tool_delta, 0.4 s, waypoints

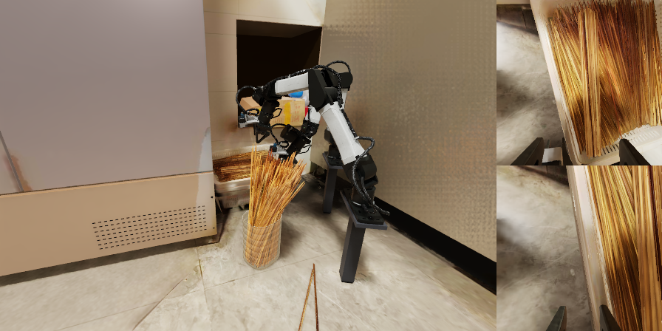R 162 418 1079, -53 84 9, -18 -22 96, 28. L 42 252 1058, -30 91 31, -12 -35 93, 63. Camera 681, 0 35 94, 100 0 0

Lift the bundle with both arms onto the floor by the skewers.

R428600455505499495501 L464527635497505487499
